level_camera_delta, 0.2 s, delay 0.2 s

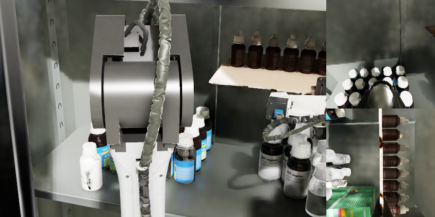R 265 278 744, -11 0 99, 1 -100 0, 1. L 3 302 863, 21 15 97, 96 17 -24, 29. Camera 526, 0 39 92, 100 0 0

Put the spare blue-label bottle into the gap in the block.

R500500500500500500499 L511485493506502501471
